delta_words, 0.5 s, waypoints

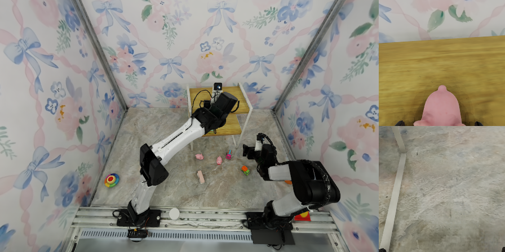R 369 807 498, -2 45 89, 100 3 1, 93. L 113 519 566, 3 36 93, 100 1 -4, 55. Camera 869, 0 78 63, 100 1 0

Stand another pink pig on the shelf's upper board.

R right 0 tipaway 0 L left 2 up 22 near 16 tipaway 1 ccw 1 tipright 1 open 2
